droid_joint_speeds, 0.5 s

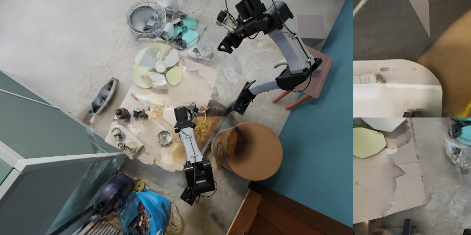R joints -14 77 98 -84 -7 -11, 275 -357 302, 46 1 -89, -1 -100 -1, 92. L joints -45 106 65 -39 13 45, 223 28 18, -5 -27 -96, -100 3 4, 6. Camera 212 169 974, 9 -14 -99, -85 -53 0

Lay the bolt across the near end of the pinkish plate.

[0.00, 0.00, 0.00, 0.00, 0.00, 0.00, 0.00, 0.00, -0.15, -0.01, -0.01, 0.02, 0.01, 0.79]
